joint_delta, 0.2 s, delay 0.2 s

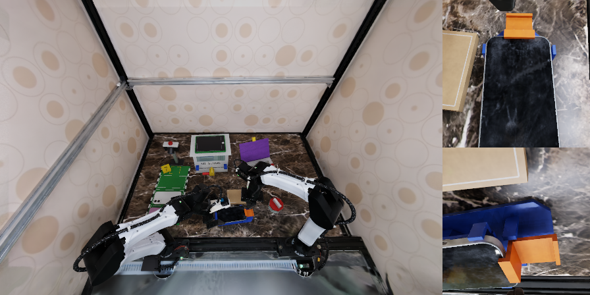R joints 45 99 71 -68 -16 52, 167 -77 90, -26 13 -96, -15 -98 -9, 0. L joints -46 61 28 -18 26 26, 133 58 97, 8 -71 -70, -99 -13 2, 94. Camera -130 60 887, 64 -1 -76, -1 -100 0

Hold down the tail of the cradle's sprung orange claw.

R509490482460515515500 L500500500500500500501
